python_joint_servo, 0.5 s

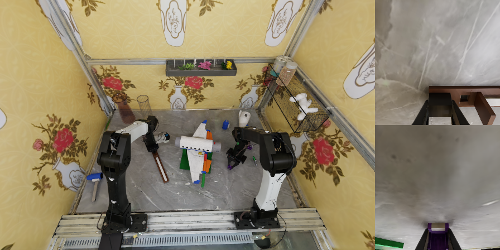R joints 4 114 69 -63 -15 41, 272 -242 18, -29 24 -92, -63 -77 0, 22. L joints -12 122 86 -55 1 53, 382 217 27, 0 -3 -100, -91 -42 1, 25. Camera -109 17 849, 64 -1 -77, -2 -100 0
right.servo_j([0.072, 1.987, 1.210, -1.098, -0.262, 0.709])
right.gripper.move(0.022)
left.servo_j([-0.215, 2.125, 1.509, -0.966, 0.026, 0.921])
left.gripper.move(0.025)

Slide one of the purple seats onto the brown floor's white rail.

right.servo_j([0.098, 1.858, 1.239, -1.161, -0.185, 0.703])
right.gripper.move(0.008)
left.gripper.move(0.012)
